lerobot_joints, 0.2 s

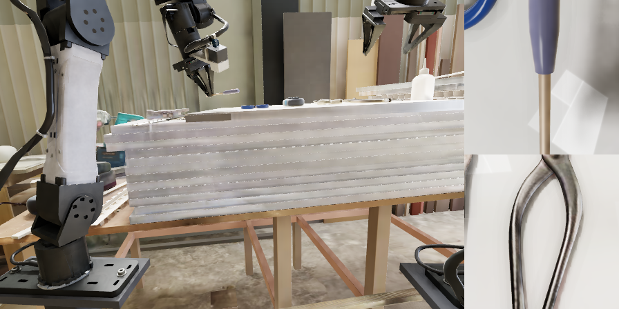R joints 11 75 103 -81 2 3, 280 -258 352, 61 9 -79, 14 -99 -1, 82. L joints -24 102 121 -90 9 114, 325 135 289, 24 -28 -93, -61 70 -37, 3. Camera -305 11 253, 97 12 -20, 11 -99 -5
{"right_j1.pos": 11.0, "right_j2.pos": 74.7, "right_j3.pos": 103.2, "right_j4.pos": -81.0, "right_j5.pos": 1.8, "right_j6.pos": 3.2, "right_grip.pos": 90, "left_j1.pos": -24.1, "left_j2.pos": 102.0, "left_j3.pos": 121.5, "left_j4.pos": -90.2, "left_j5.pos": 9.3, "left_j6.pos": 113.5, "left_grip.pos": 4}

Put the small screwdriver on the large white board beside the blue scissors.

{"right_j1.pos": 11.0, "right_j2.pos": 74.7, "right_j3.pos": 103.2, "right_j4.pos": -81.0, "right_j5.pos": 1.8, "right_j6.pos": 3.2, "right_grip.pos": 90, "left_j1.pos": -24.7, "left_j2.pos": 101.9, "left_j3.pos": 117.8, "left_j4.pos": -88.7, "left_j5.pos": 9.0, "left_j6.pos": 115.8, "left_grip.pos": 0}
